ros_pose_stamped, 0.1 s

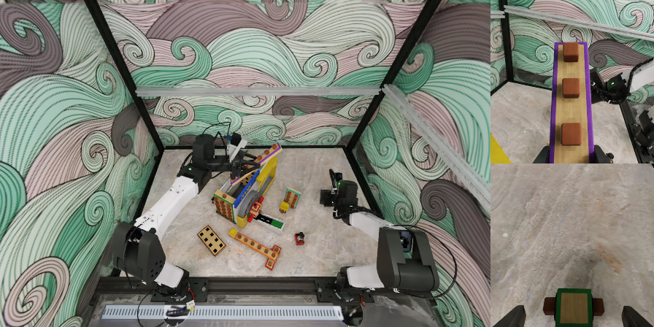R 376 -335 79, 75 -8 -65, -7 -100 4, 75. L 329 23 357, 12 -99 -10, -98 -13 17, 31. Camera -116 52 876, 65 1 -76, 0 -100 -1
right_pose: {position: {x: 0.3763, y: -0.3352, z: 0.0789}, orientation: {x: 0.908, y: -0.026, z: 0.416, w: 0.032}}
right_gripper: {position: 0.0753}
left_pose: {position: {x: 0.3292, y: 0.0229, z: 0.3573}, orientation: {x: 0.595, y: -0.443, z: 0.460, w: 0.488}}
left_gripper: {position: 0.0312}

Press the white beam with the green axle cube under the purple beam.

right_pose: {position: {x: 0.3505, y: -0.3347, z: 0.0719}, orientation: {x: 0.941, y: -0.018, z: 0.337, w: 0.027}}
left_gripper: {position: 0.0000}
